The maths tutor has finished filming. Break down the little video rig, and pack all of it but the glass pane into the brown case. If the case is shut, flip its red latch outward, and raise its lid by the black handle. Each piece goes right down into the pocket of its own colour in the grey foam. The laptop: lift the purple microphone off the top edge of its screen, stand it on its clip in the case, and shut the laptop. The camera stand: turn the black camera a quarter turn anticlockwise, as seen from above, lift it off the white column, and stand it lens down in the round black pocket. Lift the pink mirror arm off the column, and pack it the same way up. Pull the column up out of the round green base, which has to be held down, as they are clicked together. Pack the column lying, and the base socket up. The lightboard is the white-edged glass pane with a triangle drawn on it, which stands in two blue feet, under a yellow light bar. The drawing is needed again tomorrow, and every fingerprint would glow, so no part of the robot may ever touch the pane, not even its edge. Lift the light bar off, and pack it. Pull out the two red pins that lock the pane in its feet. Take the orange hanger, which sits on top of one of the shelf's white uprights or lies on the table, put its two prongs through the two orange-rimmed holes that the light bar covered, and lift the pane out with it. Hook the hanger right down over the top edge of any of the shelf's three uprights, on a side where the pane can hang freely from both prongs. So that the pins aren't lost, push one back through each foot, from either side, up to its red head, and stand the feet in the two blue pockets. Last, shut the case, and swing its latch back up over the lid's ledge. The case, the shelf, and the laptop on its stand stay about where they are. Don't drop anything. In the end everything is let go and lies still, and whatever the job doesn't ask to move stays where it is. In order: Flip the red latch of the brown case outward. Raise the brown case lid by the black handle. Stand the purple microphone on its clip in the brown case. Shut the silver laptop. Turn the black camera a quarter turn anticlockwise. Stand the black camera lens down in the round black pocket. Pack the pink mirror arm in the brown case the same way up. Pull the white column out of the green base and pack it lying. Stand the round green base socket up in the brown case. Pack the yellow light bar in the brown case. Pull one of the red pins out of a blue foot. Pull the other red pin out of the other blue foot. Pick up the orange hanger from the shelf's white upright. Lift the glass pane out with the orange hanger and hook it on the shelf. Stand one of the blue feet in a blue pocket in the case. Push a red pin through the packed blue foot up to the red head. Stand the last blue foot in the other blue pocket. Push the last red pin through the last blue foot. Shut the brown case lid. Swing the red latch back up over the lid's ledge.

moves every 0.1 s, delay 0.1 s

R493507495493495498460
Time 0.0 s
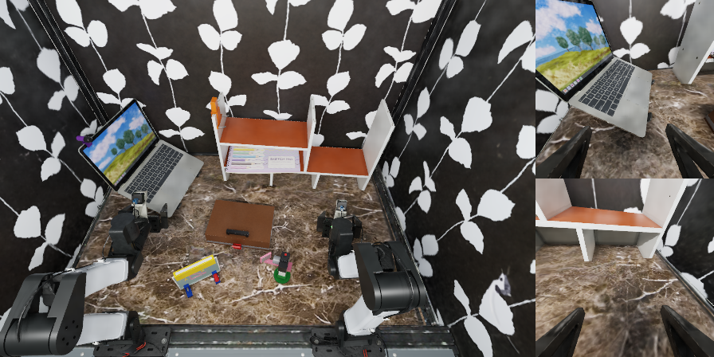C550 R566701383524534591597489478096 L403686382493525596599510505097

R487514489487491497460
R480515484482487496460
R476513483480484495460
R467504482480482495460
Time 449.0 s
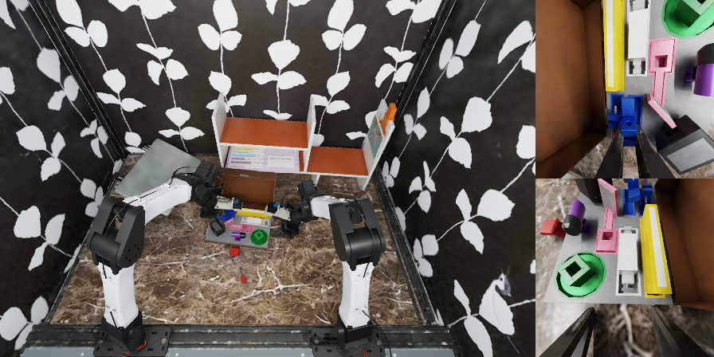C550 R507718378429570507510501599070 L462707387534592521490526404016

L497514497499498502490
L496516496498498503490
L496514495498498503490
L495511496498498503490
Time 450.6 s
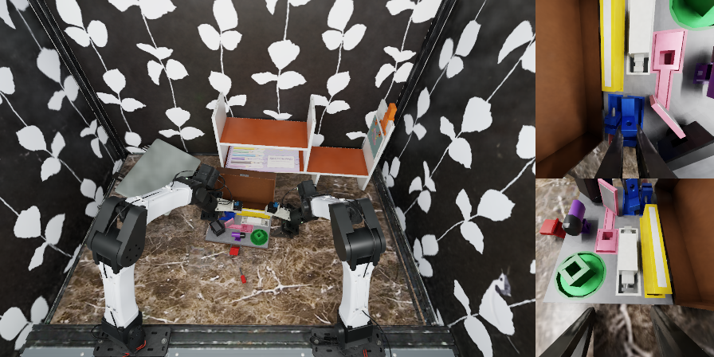C550 R507718378429570507510501599070 L461710387534591523492527404016

L488506484495501503490
L487508478491502504490
L488507479491502503490
L489507481489502503490
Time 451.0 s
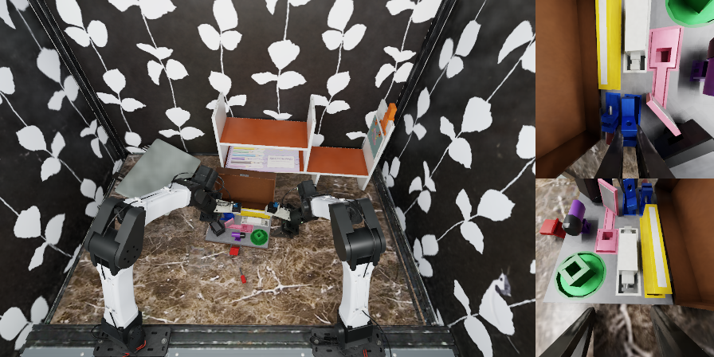C550 R507718378429570507510501599070 L460711386533592523491527404016

L491506482486502503490
L492505485485502503490
L494505485483502504490
L494505486483502503490
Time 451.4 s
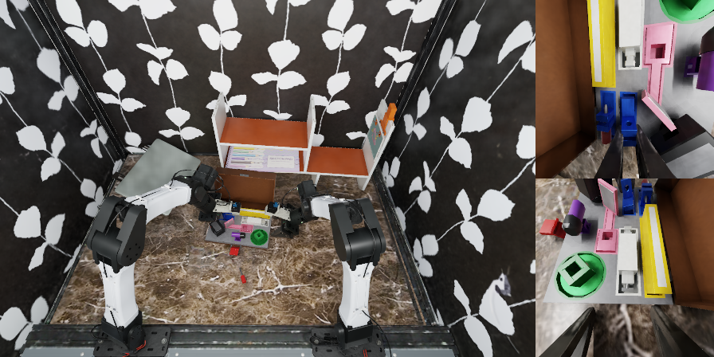C550 R507718378429570507510501599070 L460711386532593517490521403016

L493504485482502503490
L493503490485502503490
L493502494488501504490
L492501498492500504490
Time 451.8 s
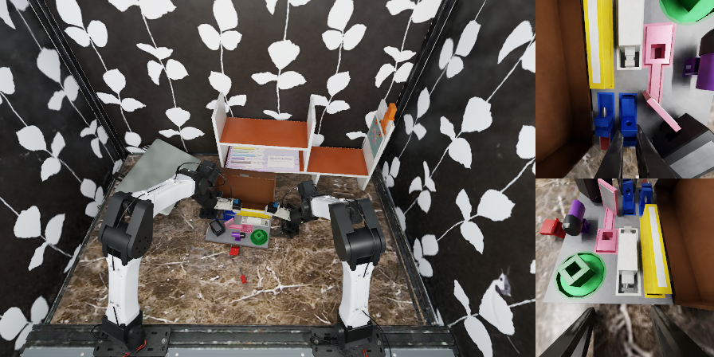C550 R507718378429570507510501599070 L460712386530595506489509401016

L492500498494500503490
L493501499496500504490
L494502499497500506490
L494502499498500508490
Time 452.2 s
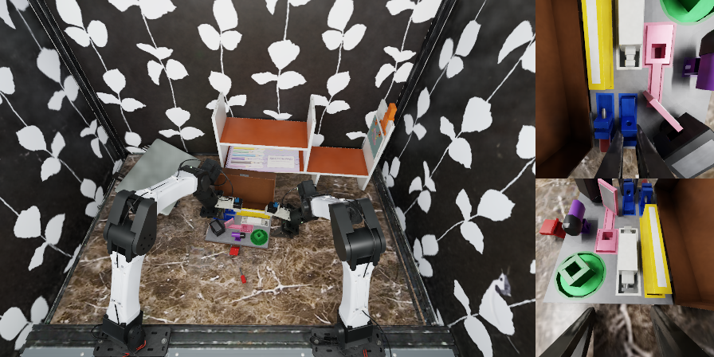C550 R507718378429570507510501599070 L460712386529596503489506401016

L495503499499500509490
L495503500499500510490
L494504501500500510490
L497503501500500509490
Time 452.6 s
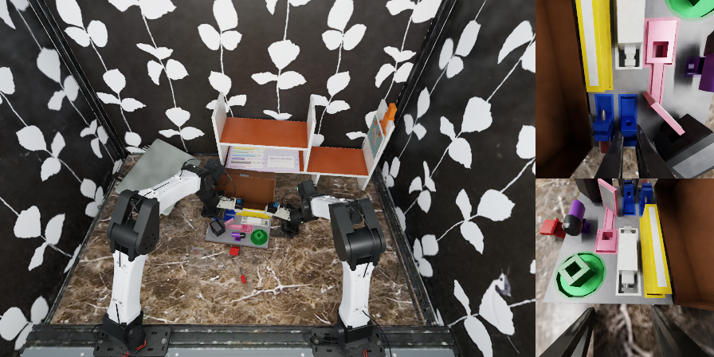C550 R507718378429570507510501599070 L460713386524597503488506401016

L500503501500500507490
L499503501500500506490
L499502501499500504490
L498502501
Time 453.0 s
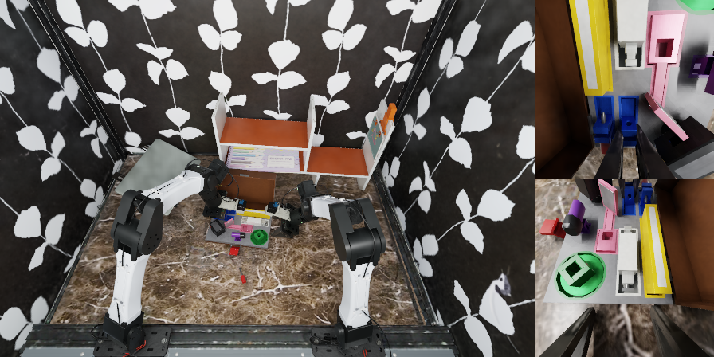C550 R507718378429570507510501599070 L460713386519598503488506401016

L498502501
L498502501
L498502501
L499502501
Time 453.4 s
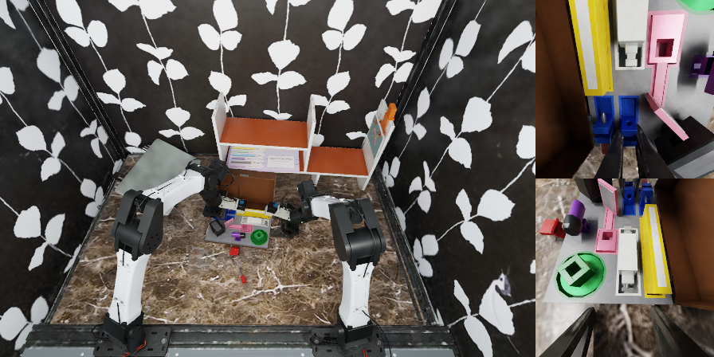C550 R507718378429570507510501599070 L460713386518598503488505401016

L499502500
L499502500
L499502500
L499502500
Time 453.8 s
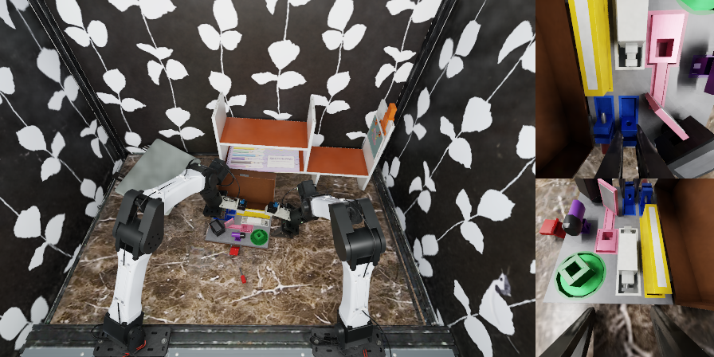C550 R507718378429570507510501599070 L460713386518598502488504401016

L499502500
L499502500
L499502500500500500514
L499501500500500500507
L500501500500500500506
L502498498
L502498499
